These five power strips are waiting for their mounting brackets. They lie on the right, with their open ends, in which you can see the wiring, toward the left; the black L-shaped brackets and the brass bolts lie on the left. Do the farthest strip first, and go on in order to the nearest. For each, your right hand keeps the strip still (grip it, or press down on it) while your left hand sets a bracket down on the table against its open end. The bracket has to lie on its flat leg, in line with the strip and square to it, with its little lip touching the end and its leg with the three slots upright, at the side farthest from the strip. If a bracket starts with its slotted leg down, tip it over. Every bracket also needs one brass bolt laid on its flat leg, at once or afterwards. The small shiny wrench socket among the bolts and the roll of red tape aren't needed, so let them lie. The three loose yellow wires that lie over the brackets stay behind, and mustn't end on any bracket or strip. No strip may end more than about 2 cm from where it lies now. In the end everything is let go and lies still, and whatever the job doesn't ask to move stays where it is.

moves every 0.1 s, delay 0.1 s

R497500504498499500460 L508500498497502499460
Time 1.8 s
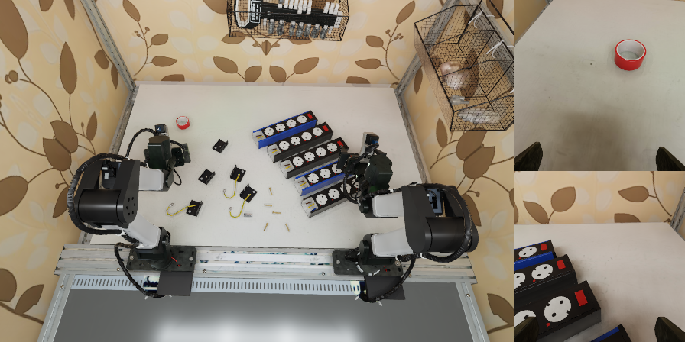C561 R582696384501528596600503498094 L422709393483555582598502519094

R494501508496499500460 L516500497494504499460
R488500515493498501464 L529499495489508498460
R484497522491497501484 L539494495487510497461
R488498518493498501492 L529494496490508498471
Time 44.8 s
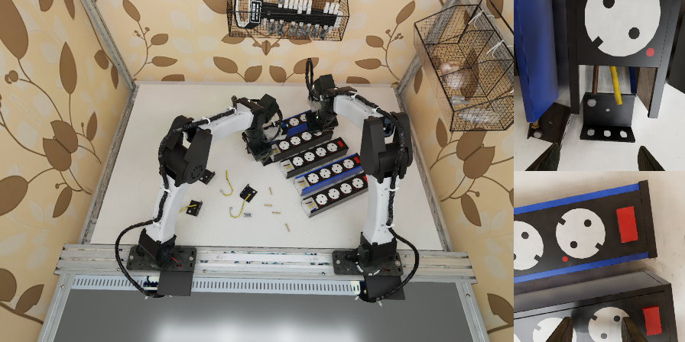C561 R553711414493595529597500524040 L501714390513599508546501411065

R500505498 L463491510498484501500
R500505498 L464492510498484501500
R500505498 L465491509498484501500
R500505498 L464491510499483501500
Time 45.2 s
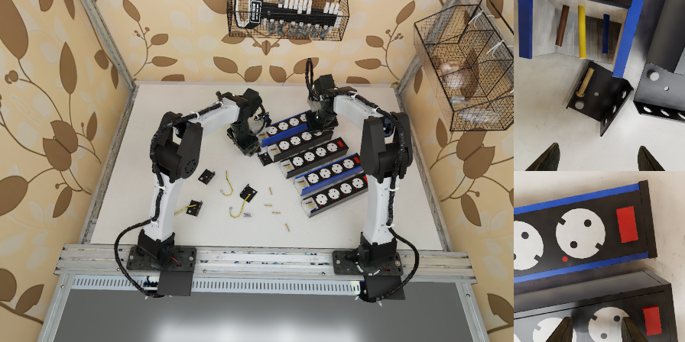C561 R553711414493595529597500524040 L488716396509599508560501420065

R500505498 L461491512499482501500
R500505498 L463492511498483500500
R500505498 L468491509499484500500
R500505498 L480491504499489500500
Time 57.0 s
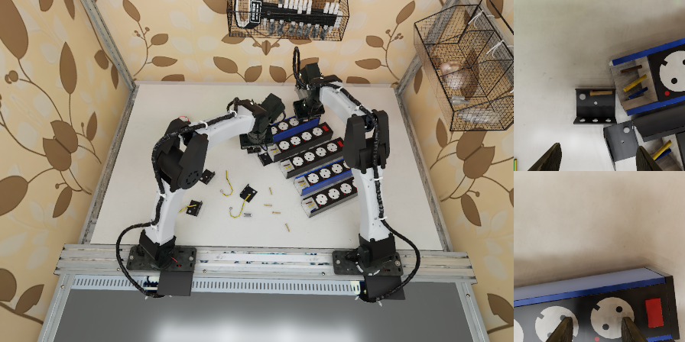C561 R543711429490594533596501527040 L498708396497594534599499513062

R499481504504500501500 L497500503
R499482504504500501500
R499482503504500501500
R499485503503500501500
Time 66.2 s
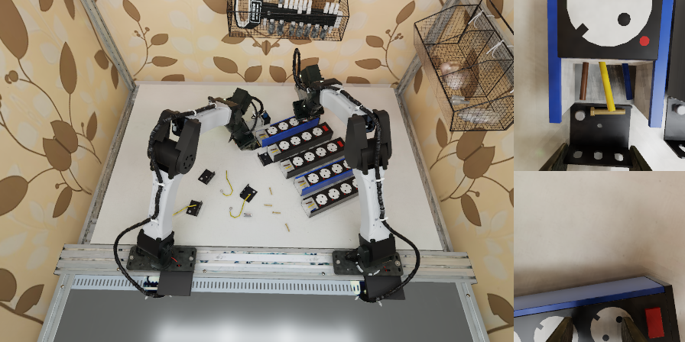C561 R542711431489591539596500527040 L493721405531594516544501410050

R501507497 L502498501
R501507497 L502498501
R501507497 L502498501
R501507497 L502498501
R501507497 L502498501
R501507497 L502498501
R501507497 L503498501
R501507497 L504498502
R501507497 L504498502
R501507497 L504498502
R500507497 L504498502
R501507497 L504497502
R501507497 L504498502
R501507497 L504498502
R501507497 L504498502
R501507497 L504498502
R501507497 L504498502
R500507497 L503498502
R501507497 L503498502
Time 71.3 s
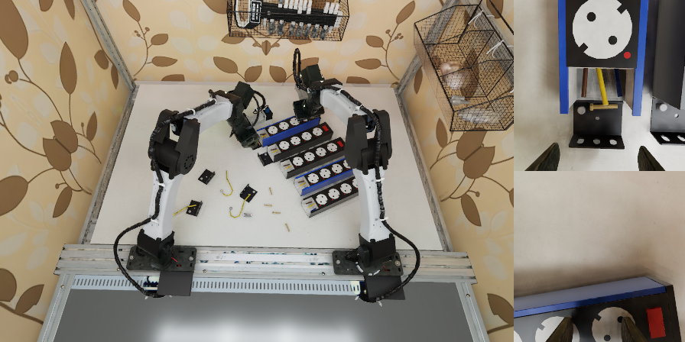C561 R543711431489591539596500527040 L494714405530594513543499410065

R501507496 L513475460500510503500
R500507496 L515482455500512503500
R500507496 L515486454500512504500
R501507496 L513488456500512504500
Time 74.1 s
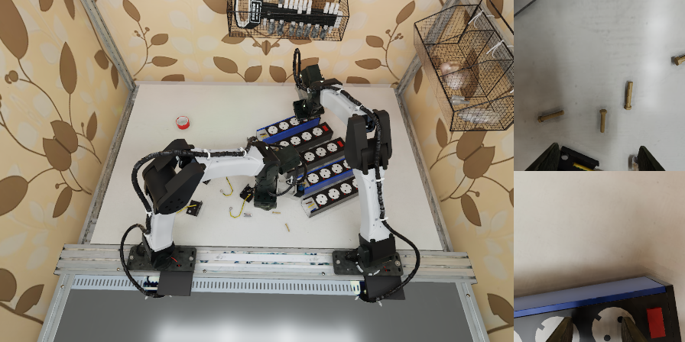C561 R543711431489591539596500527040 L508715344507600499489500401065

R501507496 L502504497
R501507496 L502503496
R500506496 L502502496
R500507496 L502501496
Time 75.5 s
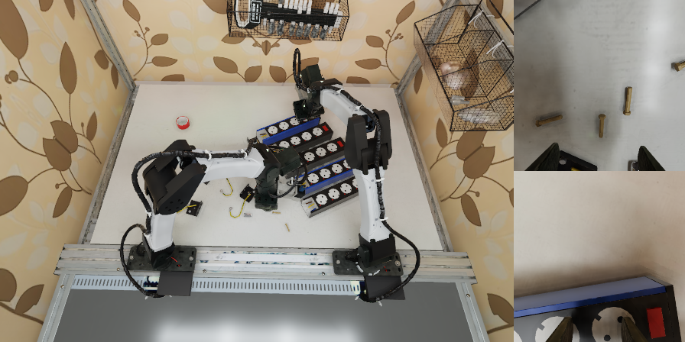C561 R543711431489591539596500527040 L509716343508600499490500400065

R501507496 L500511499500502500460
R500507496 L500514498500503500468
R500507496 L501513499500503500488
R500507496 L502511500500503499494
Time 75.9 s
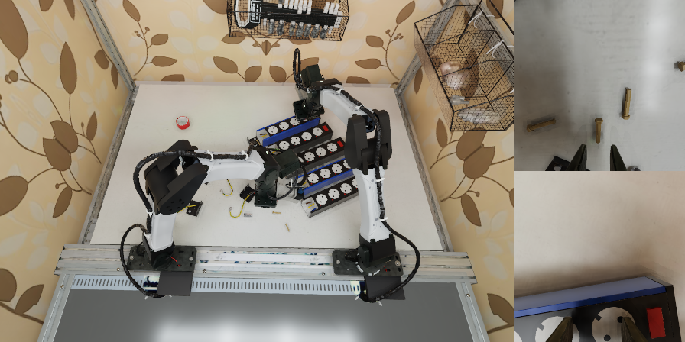C561 R543711431489591539596500527040 L508718343507600499490500401018

R500507496 L503510501501503499500
R501507496 L503510501
R500507496 L503510501
R500507496 L502507501
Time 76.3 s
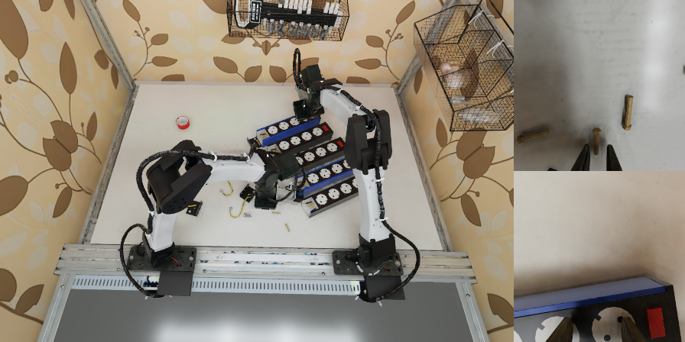C561 R543711431489591539596500527040 L508721343508600499489500401015

R501507496 L501505502
R500506496 L501502502
R501507496 L501502501
R500507496 L500502501
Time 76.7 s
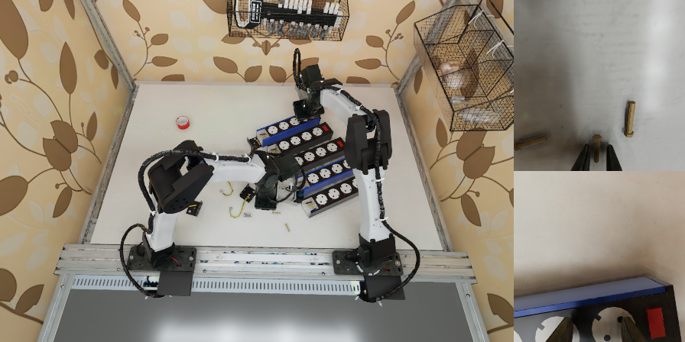C561 R543711431489591539596500527040 L509722343508600499489500401015

R500507496
R500507496
R500507496
R501507496
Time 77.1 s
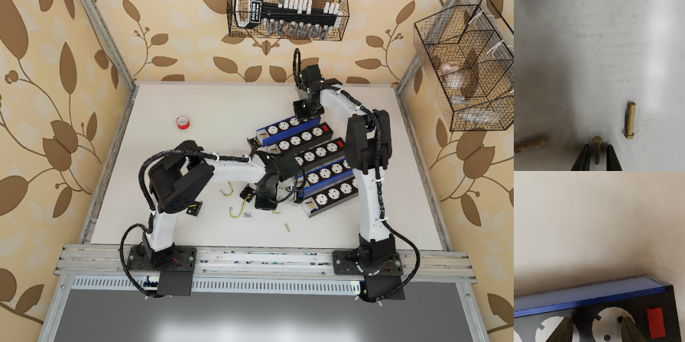C561 R543711431489591539596500527040 L509723343508600499488500401015

R501507496
R500507496
R500507496
R500507496
R500507496 L500500500500500500485
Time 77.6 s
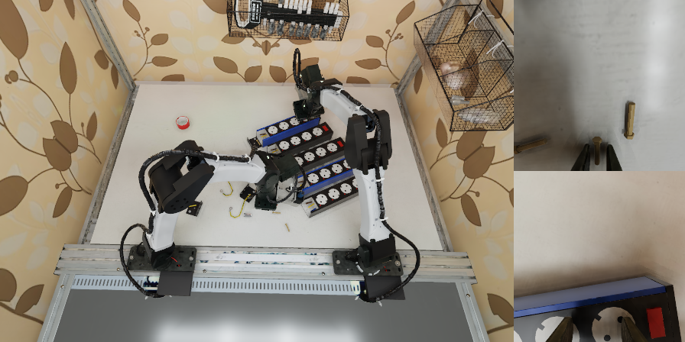C561 R543711431489591539596500527040 L509723343508600499487500401015

R501506496 L500500500500500500485
R501507496
R501507496
R500507496
R500506496 L500489500
R500507496 L499479500499499500497
R501507496 L500473505499492500497
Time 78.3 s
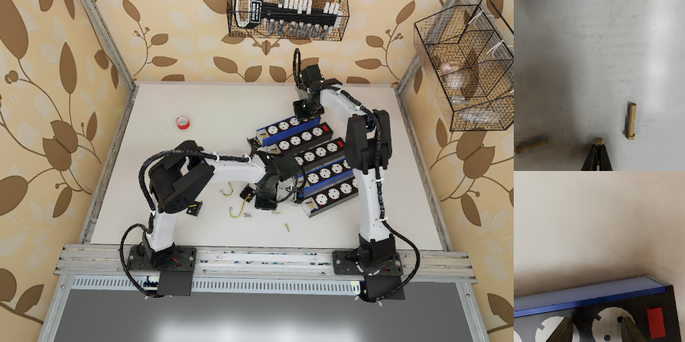C561 R543711431489591539596500527040 L509723343508600499487501401003

R500507496 L502468512499485498497
R500507496 L503472517499478497497
R500507496 L500478521499473497497
R501507496 L500483520498471498497
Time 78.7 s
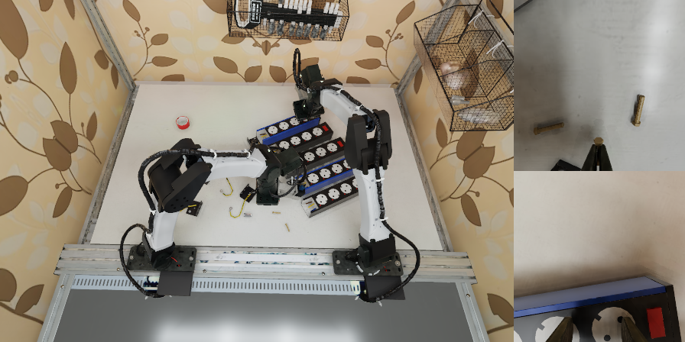C561 R543711431489591539596500527040 L509718346507600499498499400003

R501507496 L501487519498471498497
R500507496 L502490520498470497497
R500507496 L501494520497470498497
R500506496 L501494520497469498497
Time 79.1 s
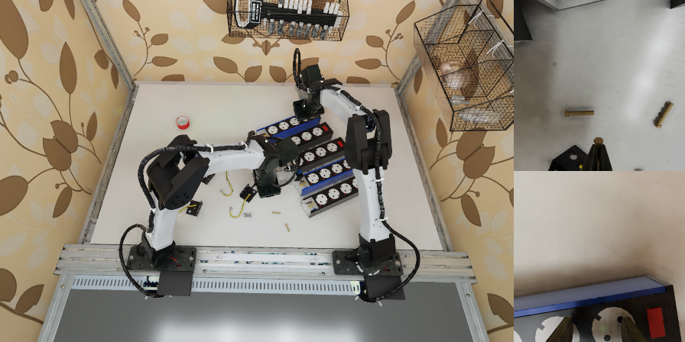C561 R543711431489591539596500527040 L509716351508600500521499402003

R500506496 L502493521497469497497
R501507496 L503492521497469496497
R500507496 L502493521497469496497
R500507496 L503493521497470496497
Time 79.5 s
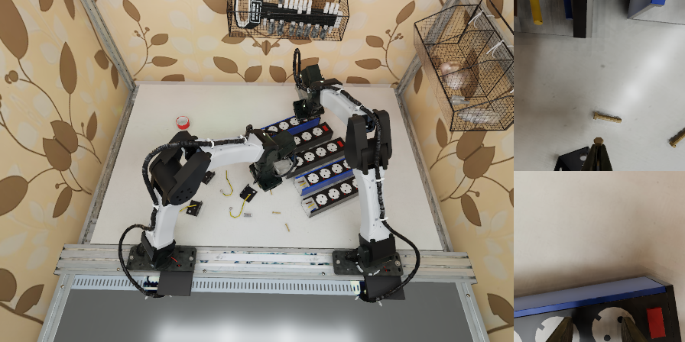C561 R543711431489591539596500527040 L508716358509600501550497414003

R501507496 L503493520497470496497
R501507496 L503493520498470496497
R500507496 L503493520498469496497
R500506496 L503493521498469496497
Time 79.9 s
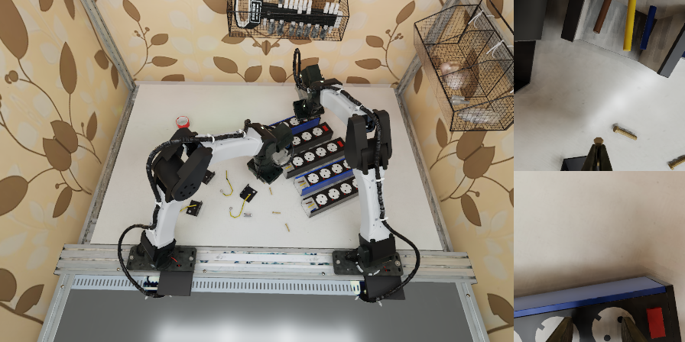C561 R543711431489591539596500527040 L508716363510599502572494430003

R501507496 L503493522498469496497
R500507496 L502493522499469496497
R500507496 L501493522499469496497
R500507496 L501492522499469496497
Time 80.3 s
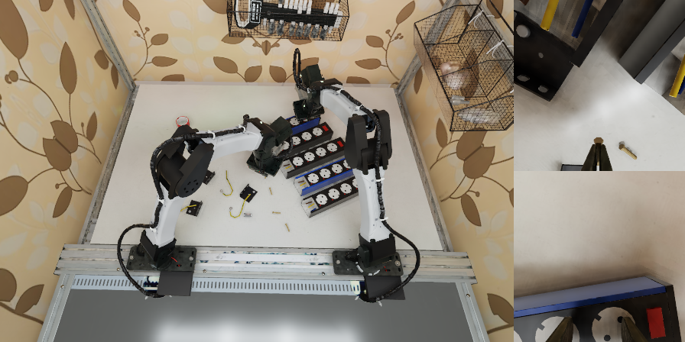C561 R543711431489591539596500527040 L508716369511599504588492453003

R501507496 L502492524500469495497
R500507496 L501492524500469495497
R500507496 L501493524500469495497
R501507496 L502493525501469496497
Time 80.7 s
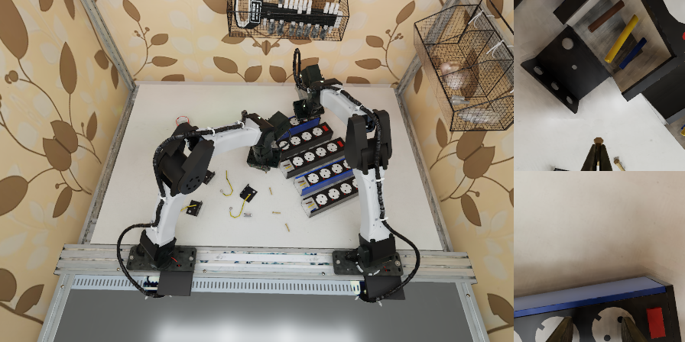C561 R543711431489591539596500527040 L508716374512599506597489479003

R501506496 L502493526501469496497
R501507496 L502492527502469496497
R500507496 L500492527502468496497
R500507496 L499493526502469497497
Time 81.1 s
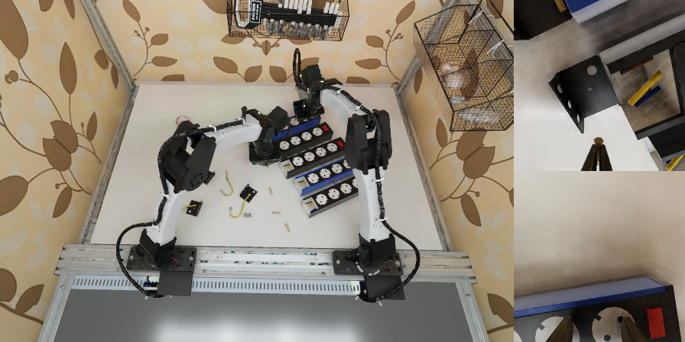C561 R543711431489591539596500527040 L509716380513599509599486506003

R501507496 L498495525502470497497
R501506496 L498501521502475498497
R501507496 L498504517502480499497
R500506496 L499505515503484499497
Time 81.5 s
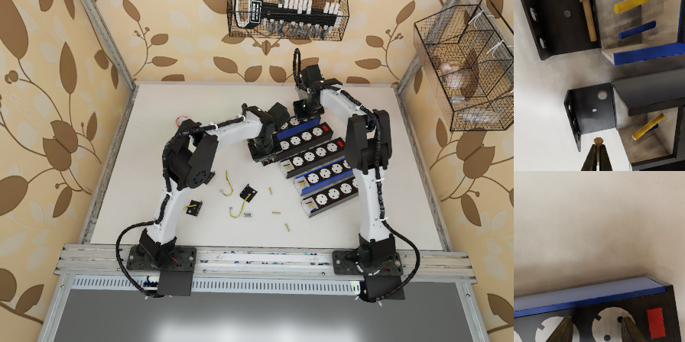C561 R543711431489591539596500527040 L509717385512599512594485530003

R500506496 L500502515503488498497
R500507496 L501500513504492498497
R501507496 L501501512504494498497
R500507496 L500503510503495499497
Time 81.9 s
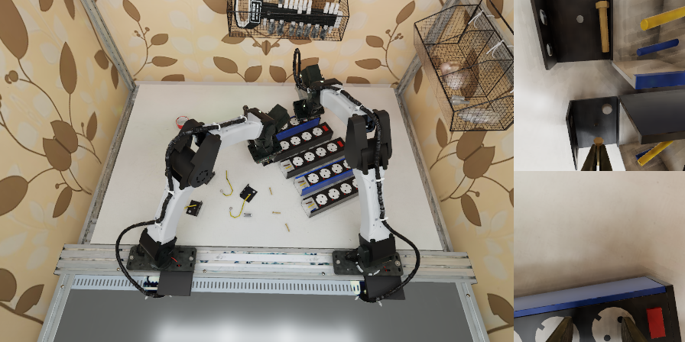C561 R543711431489591539596500527040 L509719387511598514591484537003

R500507496 L498507507502496500497
R501507496 L497507506501497500497
R501507496 L497505505501497500497
R500507496 L498501506502497500497
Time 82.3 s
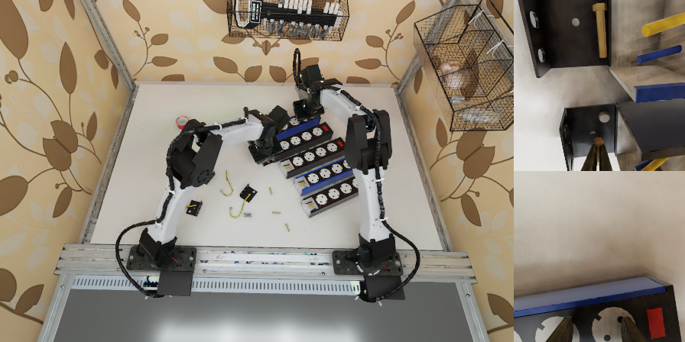C561 R543711431489591539596500527040 L509721387511598514591484538003

R500507496 L498499506502497500497
R501507496 L497498506502497500497
R500507496 L497499505501497500497
R501507496 L497499505501497500497
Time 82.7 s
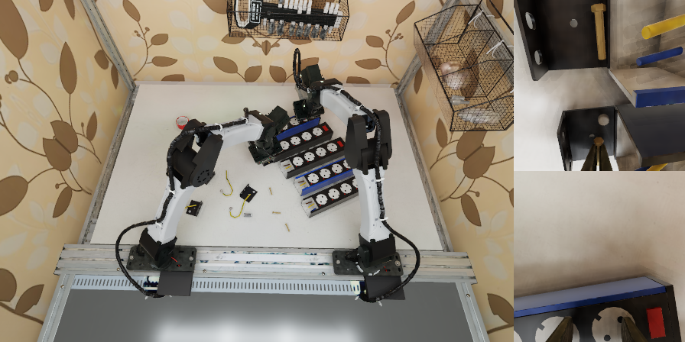C561 R543711431489591539596500527040 L510722388512598515591483538003

R500507496 L497499505
R500507496 L498499504
R501507496 L499499502
R501507496
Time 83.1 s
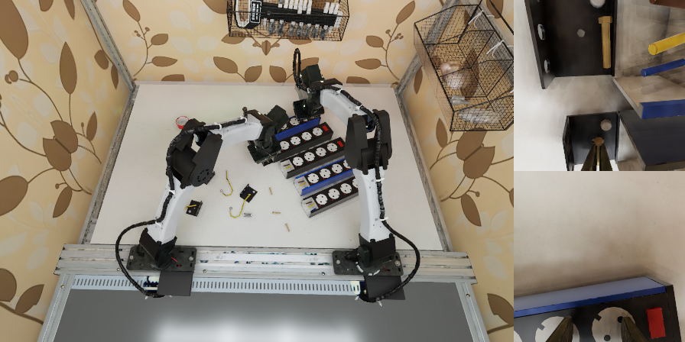C561 R543711431489591539596500527040 L509722389511598516590483540003

R500507496
R500507496
R501507496
R501507496
R500507496
R501507496 L501499500500500500514
R500507496 L501499500500500500507
R500507496
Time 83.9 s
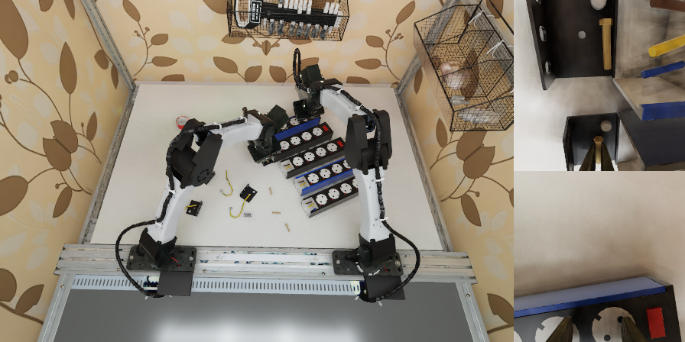C561 R543711431489591539596500527040 L509722389511598516590483541009

R500507496
R500507496
R501507496
R500506496
R501507496 L501490500
R501507496 L501481500
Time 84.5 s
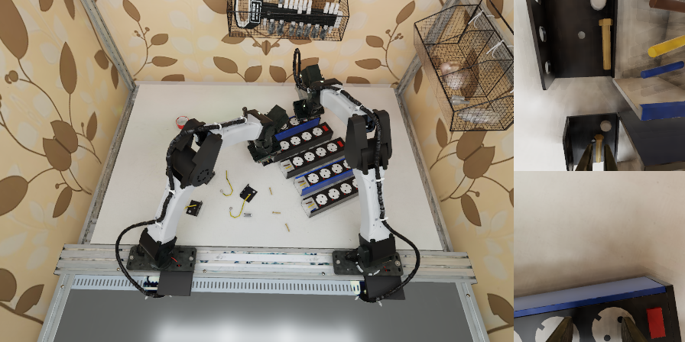C561 R543711431489591539596500527040 L509721389511598516590483541010

R501502496 L500470499
R500497496 L499463498
R500489496 L490471490500503501500
R501480496 L482479482500506502500
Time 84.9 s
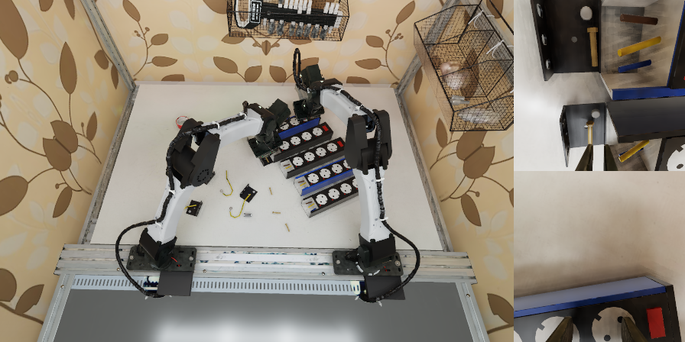C561 R543711431489591539596500527040 L510716390511598516590483541010

R501471495 L471486472500510503500
R501462494 L467486471501513502500
R501457497 L472485478503512501500
R505454494503500501500 L474485481504513500500
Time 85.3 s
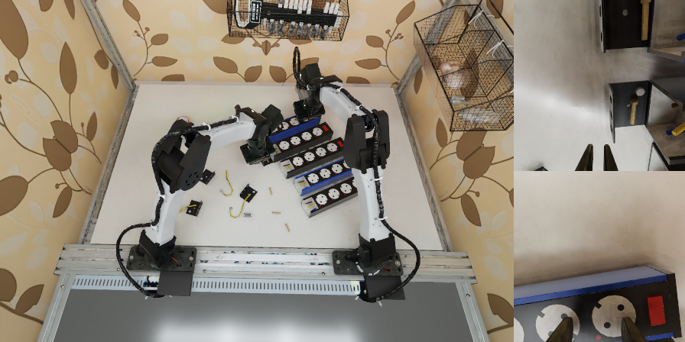C561 R543711428491594532596500527040 L500715381507599511593489535010

R509454489503501501500 L474487480505514499500
R513454484503501501500 L470490476504515500500
R516450479504501501500 L469489475504516501500
R520447478505501501500 L470489476505516500500
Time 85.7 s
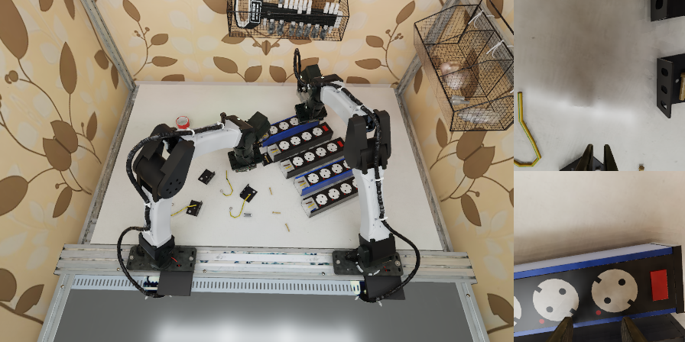C561 R545711422493597525596500527040 L490714372506599511597492524010

R521449479506501502500 L470491476505516501500
R521452481506501502500 L469493475504516501500
R520455480506501502500 L469493476505517501500
R518457481506500502500 L469494476504516501500
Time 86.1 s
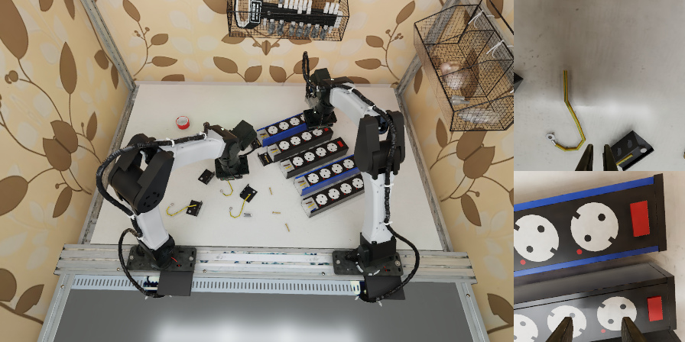C561 R552709412495598519597500524040 L480713363506599511599493511010

R518458480506500502500 L468495474504517502500
R517458481506500502500 L468495474505517502500
R517459482506500502500 L468497473504516502500
R516465484506500502500 L468497474504516502500
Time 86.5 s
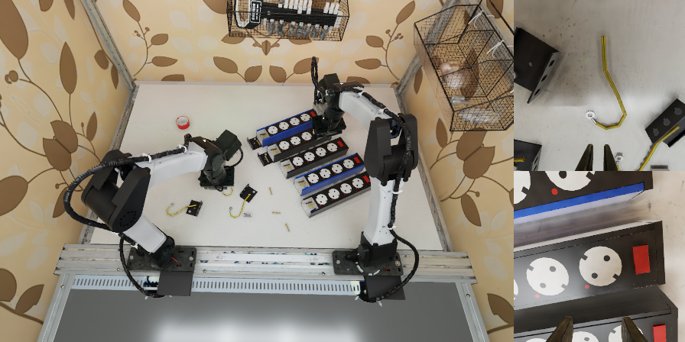C561 R558707402497599514597500523040 L469712354505599512600495497010

R514470486506500502500 L470498476504515502500
R512473489506500502500 L472499477503514503500
R506471497508499502500 L481500483502511502500
R502472504510499502500 L483501485501510502500
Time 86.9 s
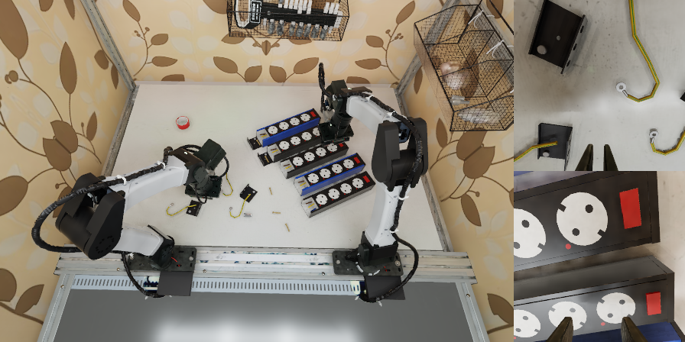C561 R563708394498600509598500522040 L461711347506599516599496485010

R500474508511499503500 L484502486500509502500
R500476509511499503500 L484502485500508502500
R501475510511499503500 L486501486500507502500
R500473512512499503500 L488501487500507502500
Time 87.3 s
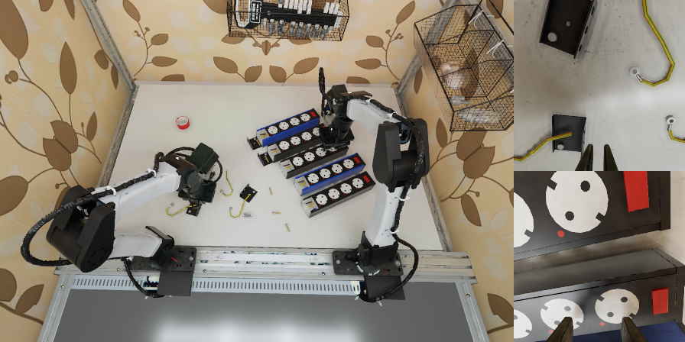C561 R564711392498600507598500522040 L457711344506599516598498479010

R500472513512499503500 L489502488500506502500
R499472513512499503500 L489502489500505501500
R499474513511499503500 L489502489500505501500
R499476513511499503500 L489502489500505501500
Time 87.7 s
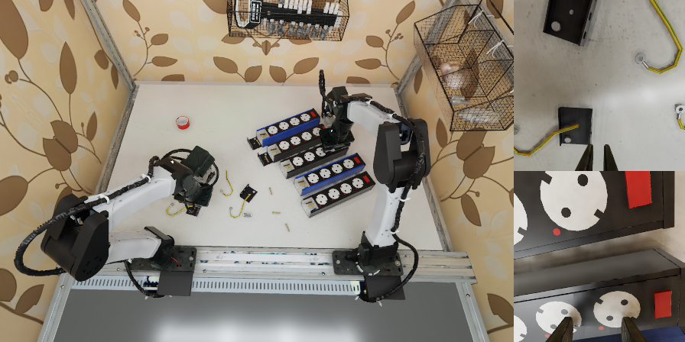C561 R564712392498600508598500522040 L454711342505598517597499475010

R499477513510500503500 L492502491500505501500
R499476514510500503500 L494503493500504501500
R499476513510500502500 L496503494
R499476513510499502500 L497503495
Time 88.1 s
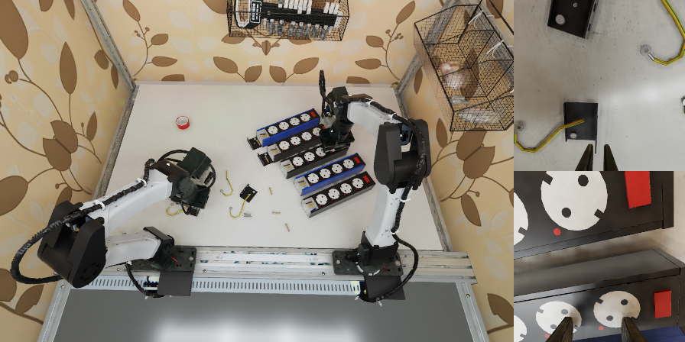C561 R564712392498600509597500522040 L452711341505598517596499473010

R499476513510499502500 L497502496
R499476513510500502500 L497502496
R499477512509500502500 L498501496
R499479509507500502500 L498501498
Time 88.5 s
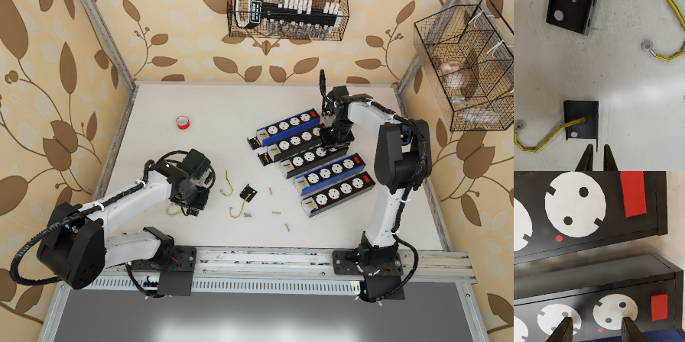C561 R564710393497599512597500522040 L452712340505598517596500472010

R500486505504500501500
R499493503
R499497502
R499498502
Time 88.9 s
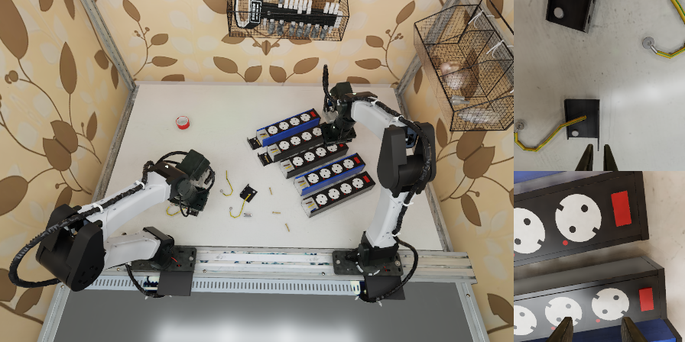C561 R564707395496598517597500522040 L452712340505598517596500471010

R499498502
hold
hold
R500503498
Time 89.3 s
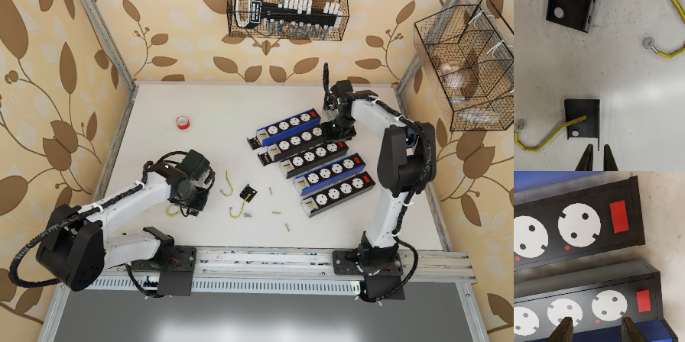C561 R564705396496598518597500522040 L451712340505598517596500471010

R500503497
R500503498
R500503498
R500503499
R500503499
R500508499 L500506500500499500506
R500513499 L500512500500499500506
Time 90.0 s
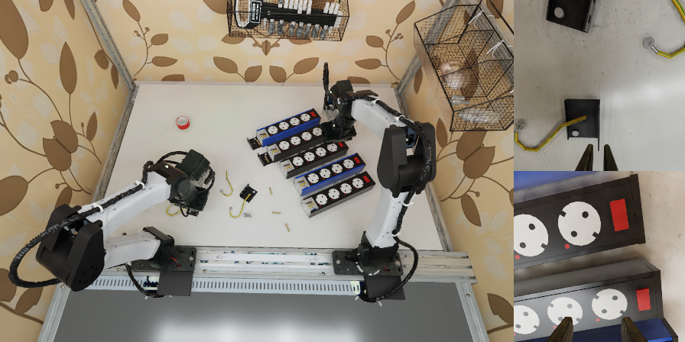C561 R564705396496598518597500522040 L451712340505598517596500471011

R500513498 L501512501
R500516498 L502511504
R500516499 L503510506
R500516500 L503510506
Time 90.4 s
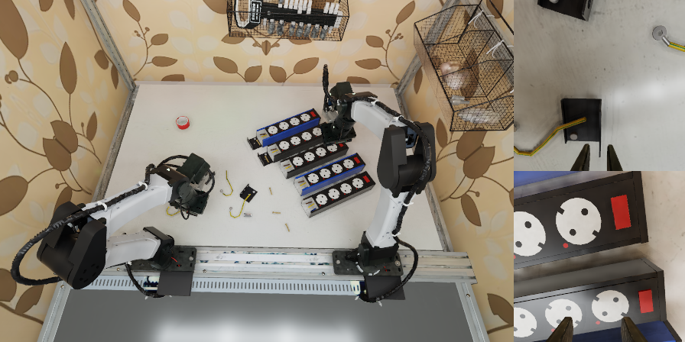C561 R564707395496598518597500522040 L451716338504599515596500471015

R500517500 L502510506
R500515500 L503506506
R500516499 L503506506
R500516499 L503507506
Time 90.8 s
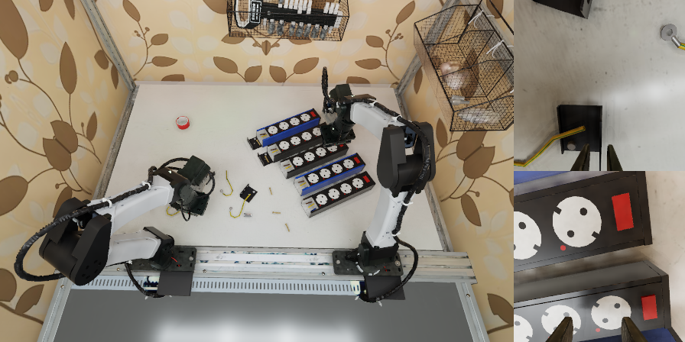C561 R564709395496598518597500522040 L451719339504599515596500471015

R500517499 L502508505
R500515499 L502506504
R500512499 L503502504
R500510499 L503501504
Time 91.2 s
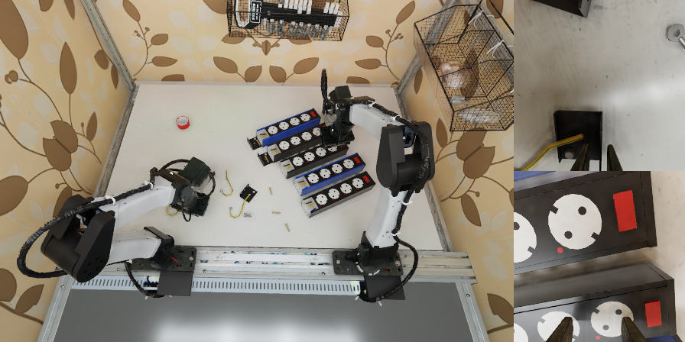C561 R564711395496598518597500522040 L451721339504599516596500472015

R500510499 L503500504
R500509498 L502500503
R500506498 L502501503
R500506498 L502500502
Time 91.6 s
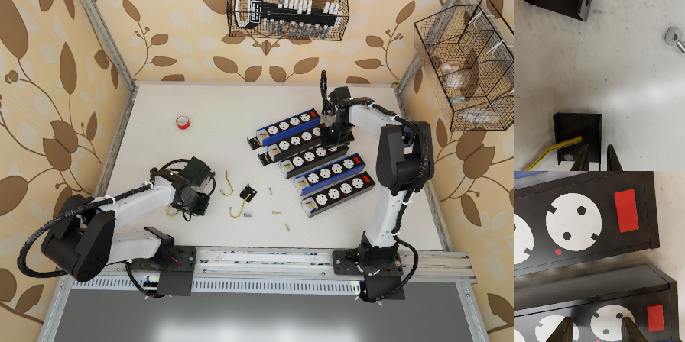C561 R564712395496598518597500522040 L451721339505599516596500472015

R500506498 L501500502
R500506498
R500506499
R500506499
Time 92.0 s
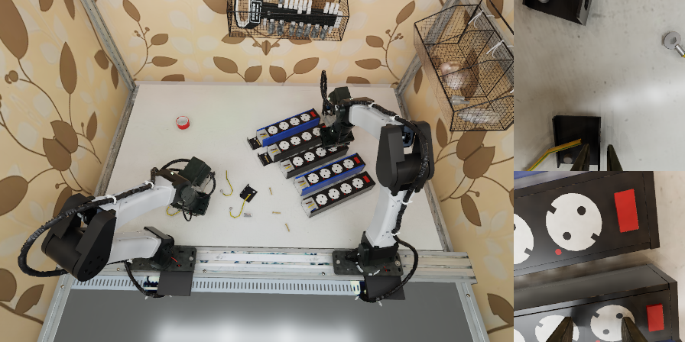C561 R564712395496598518597500522040 L451721340505598517596500472015

R500506499
R500506499
R500506499
R500506499
R500506498 L501500500500500500484
R500506498 L500500500500500500484
R500506498
R500506499
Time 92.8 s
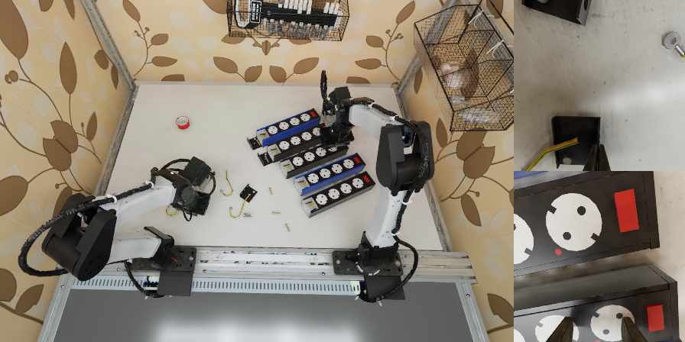C561 R564712395496598518597500522040 L451721340505598517596500472001

R500506499
R500506498
R500506498 L500492500
R500506499 L500485500
R500506498 L502475500
R500506498 L505466501
R500506498 L514468500
